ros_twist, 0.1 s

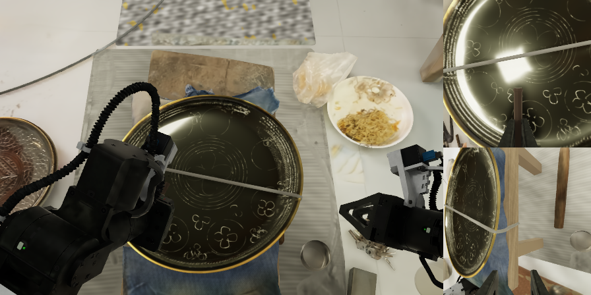R 271 -241 350, 45 58 -68, 0 -76 -65, 31. L 281 64 374, 49 -22 -84, -41 -91 0, 7. Camera 78 -36 942, 46 0 -89, -1 -100 0

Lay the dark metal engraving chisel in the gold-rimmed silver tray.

right_twist: {linear: {x: 0.000, y: 0.000, z: 0.000}, angular: {x: 0.00, y: 0.00, z: 0.00}}
right_gripper: {position: 0.032}
left_twist: {linear: {x: -0.019, y: -0.078, z: -0.087}, angular: {x: -0.02, y: -0.05, z: -0.19}}
left_gripper: {position: 0.000}
